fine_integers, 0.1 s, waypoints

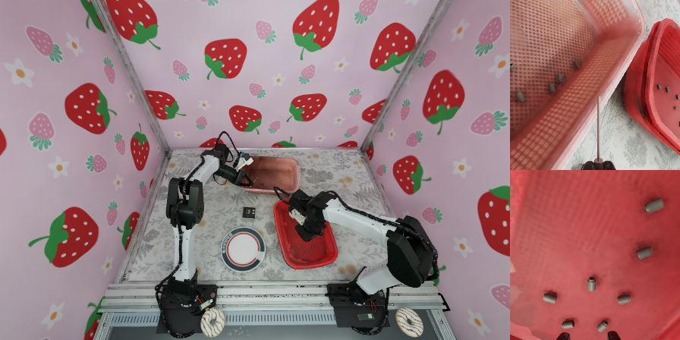R 192 -143 72, -2 -1 -100, 53 -84 0, 22. L 419 82 118, -7 -81 -59, -66 -40 63, 4. Camera -124 63 878, 63 0 -77, -1 -100 0
19218,-14323,7191,30165,8744,-253,2168,41887,8171,11837,20591,-8259,3302,445

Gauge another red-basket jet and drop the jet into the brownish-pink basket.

19374,-13975,3960,30180,8689,-205,2246,41894,8156,11826,20642,-8232,3317,0
